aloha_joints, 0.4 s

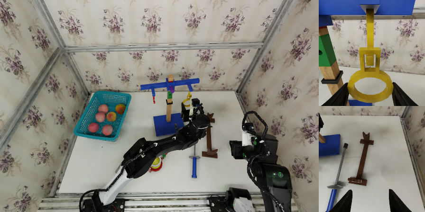R joints -10 38 53 -57 -6 -6, 210 -321 241, 75 -1 -66, -1 -100 0, 53. L joints -59 137 111 25 -68 -1, 438 -130 246, 99 15 -1, 15 -99 1, 63. Camera -113 27 923, 63 0 -78, -2 -100 -1
[-1.031, 2.384, 1.944, 0.440, -1.181, -0.019, 0.67, -0.171, 0.669, 0.918, -0.996, -0.105, -0.099, 0.57]

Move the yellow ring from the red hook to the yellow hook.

[-1.032, 2.397, 1.939, 0.470, -1.182, -0.010, 0.56, -0.171, 0.669, 0.918, -0.996, -0.105, -0.099, 0.57]
